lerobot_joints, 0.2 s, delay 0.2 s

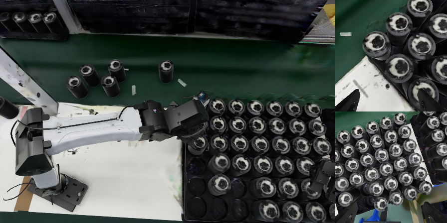R joints -13 75 97 -83 -6 -12, 272 -371 306, 49 0 -87, 1 -100 0, 95. L joints -51 110 92 -42 -16 -23, 339 -15 144, 53 -20 -83, -39 -92 -3, 84. Camera 70 -52 801, 38 16 -91, 38 -92 0
{"right_j1.pos": -12.7, "right_j2.pos": 75.5, "right_j3.pos": 97.0, "right_j4.pos": -83.3, "right_j5.pos": -6.3, "right_j6.pos": -12.2, "right_grip.pos": 100, "left_j1.pos": -51.1, "left_j2.pos": 110.1, "left_j3.pos": 92.2, "left_j4.pos": -42.2, "left_j5.pos": -16.4, "left_j6.pos": -23.4, "left_grip.pos": 89}

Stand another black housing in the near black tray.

{"right_j1.pos": -12.7, "right_j2.pos": 75.5, "right_j3.pos": 97.0, "right_j4.pos": -83.3, "right_j5.pos": -6.3, "right_j6.pos": -12.2, "right_grip.pos": 100, "left_j1.pos": -40.7, "left_j2.pos": 109.6, "left_j3.pos": 90.9, "left_j4.pos": -37.7, "left_j5.pos": -8.7, "left_j6.pos": -13.6, "left_grip.pos": 89}
